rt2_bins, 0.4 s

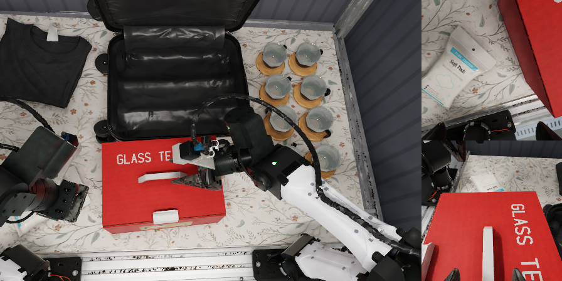R 194 -12 196, -5 89 -45, 100 6 -1, 44. L 145 215 197, 17 -5 -98, -32 -95 0, 79. Camera 1 7 886, 35 -13 -93, -4 -99 12

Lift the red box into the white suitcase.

0 128 128 128 128 128 128 132 131 140 129 128 127 123 37
